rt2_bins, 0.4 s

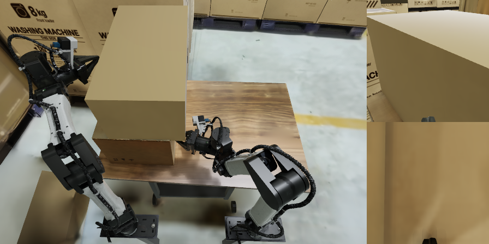R 289 66 180, 31 95 -3, 7 -6 -100, 0. L 475 338 396, 75 -66 -5, -66 -75 2, 0. Camera -117 5 891, 55 3 -83, 3 -100 -2

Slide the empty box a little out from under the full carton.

0 143 116 132 130 124 107 255 129 129 130 128 127 129 255
